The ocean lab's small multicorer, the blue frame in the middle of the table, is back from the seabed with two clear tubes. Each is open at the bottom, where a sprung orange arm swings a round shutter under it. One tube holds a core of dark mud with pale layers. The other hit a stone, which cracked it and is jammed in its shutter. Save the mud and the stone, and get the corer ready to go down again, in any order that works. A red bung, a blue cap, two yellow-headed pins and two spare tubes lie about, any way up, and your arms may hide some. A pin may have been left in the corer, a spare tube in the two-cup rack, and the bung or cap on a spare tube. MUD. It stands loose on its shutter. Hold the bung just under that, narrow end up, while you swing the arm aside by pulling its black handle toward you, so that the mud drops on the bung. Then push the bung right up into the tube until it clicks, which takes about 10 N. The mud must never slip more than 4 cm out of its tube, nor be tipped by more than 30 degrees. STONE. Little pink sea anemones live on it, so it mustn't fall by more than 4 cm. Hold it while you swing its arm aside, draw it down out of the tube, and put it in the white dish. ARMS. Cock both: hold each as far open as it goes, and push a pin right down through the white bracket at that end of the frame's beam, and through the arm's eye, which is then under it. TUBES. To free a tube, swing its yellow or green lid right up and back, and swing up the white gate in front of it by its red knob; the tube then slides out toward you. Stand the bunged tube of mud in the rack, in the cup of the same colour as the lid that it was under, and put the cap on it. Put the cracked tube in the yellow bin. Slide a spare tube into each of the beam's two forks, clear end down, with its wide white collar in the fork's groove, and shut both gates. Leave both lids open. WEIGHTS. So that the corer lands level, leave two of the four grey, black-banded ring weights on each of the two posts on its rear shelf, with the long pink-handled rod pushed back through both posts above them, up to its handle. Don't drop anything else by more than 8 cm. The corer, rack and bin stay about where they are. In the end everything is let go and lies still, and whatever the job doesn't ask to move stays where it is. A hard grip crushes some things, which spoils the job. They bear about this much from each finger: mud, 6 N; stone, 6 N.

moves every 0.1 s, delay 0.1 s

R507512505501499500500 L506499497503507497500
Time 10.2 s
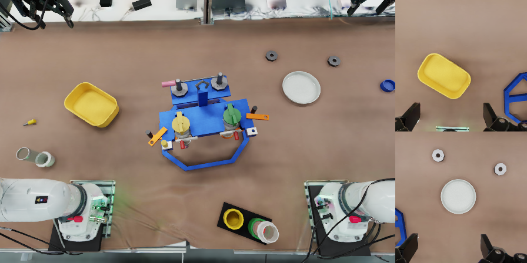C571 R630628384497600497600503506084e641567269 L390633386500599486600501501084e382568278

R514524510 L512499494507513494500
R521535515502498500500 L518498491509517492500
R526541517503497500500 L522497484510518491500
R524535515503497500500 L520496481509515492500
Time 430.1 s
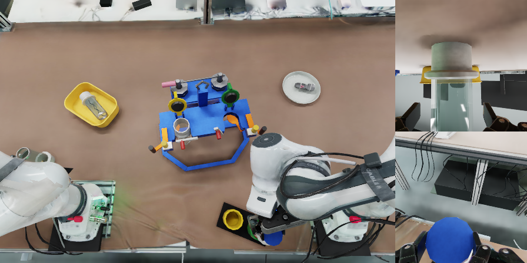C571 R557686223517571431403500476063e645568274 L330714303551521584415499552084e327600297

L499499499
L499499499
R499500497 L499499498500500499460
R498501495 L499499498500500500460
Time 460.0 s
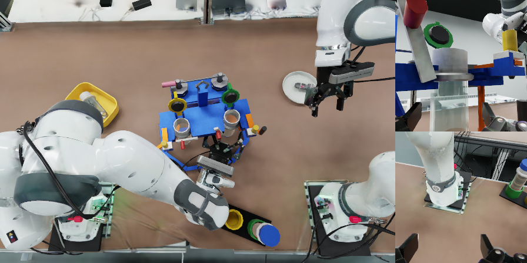C571 R609665317517571431403500476084e683587289 L531679315537477590593501462081e441595273

L480513466498496501500e506506497
L480512466497495502500
L484509466496493506500
L487504465497491509500
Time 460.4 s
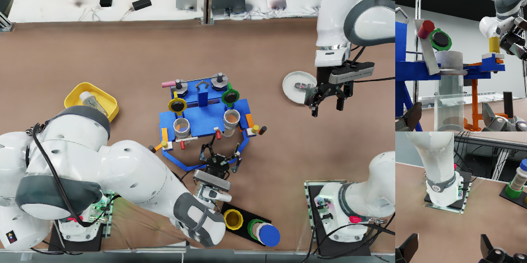C571 R609665317517571431403500476084e683587289 L527681304536479591593502463081e442596270

L490499460497489512500
L494495456496487514500
L496491454496485515460
L497489454496483516460
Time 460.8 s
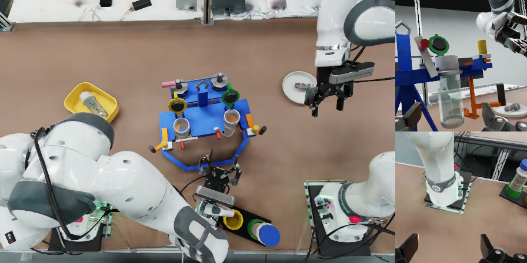C571 R609665317517571431403500476084e683587289 L526679291531485594595514471080e443595266

L496494468496486512460
L494494472496485512464
L492495474496484514480
L490492476496482515489
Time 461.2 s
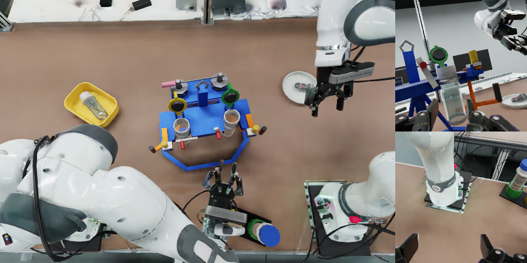C571 R609665317517571431403500476084e683587289 L526673281522489597595526482028e443595261

L490490475495481515500
L489488481495481514500
L488487487494481514500
L488486496494481513500
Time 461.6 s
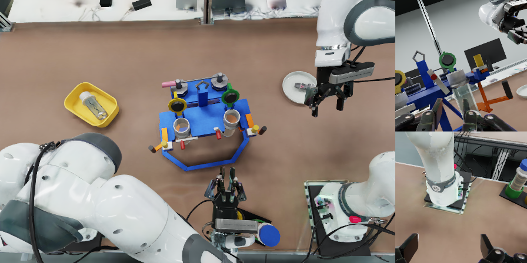C571 R609665317517571431403500476084e683587289 L524666276508492599592539495029e444596258

L487485503493481513500
L488487509492482512500
L489488513491483512500
L491490516490485511500
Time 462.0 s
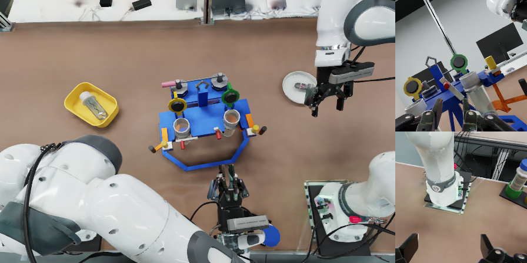C571 R609665317517571431403500476084e683587289 L522659278494496600587549507029e444596258

L492492519489486510500
L492495519489489509500
L492497517489490508500
L492500510491493506500
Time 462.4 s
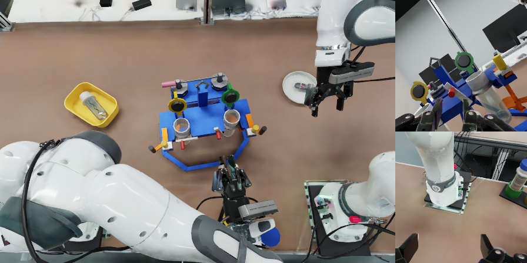C571 R609665317517571431403500476084e683587289 L522656285484501599580558513029e444595260

L493503508492495504500
L493505507494497502500
L493506506494498502500
L493506507495498501500
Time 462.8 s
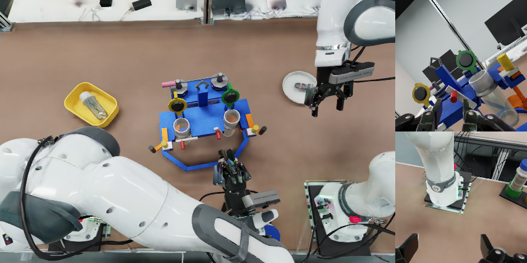C571 R609665317517571431403500476084e683587289 L521655288481503598578561514029e443595262

L493506508495499501500
L492506508495499501500
L492506509495499501500
L492506506495500501500
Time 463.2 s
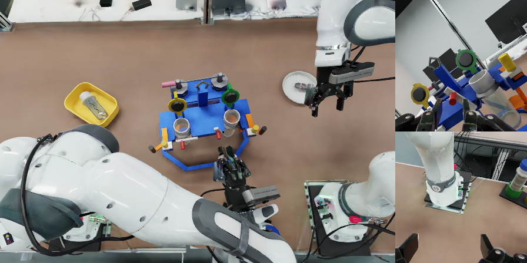C571 R609665317517571431403500476084e683587289 L521655291479503598578561514029e443595263

L492506503496500501500
L492505500496500500500
L492505498496500500500
L492505498496500500500
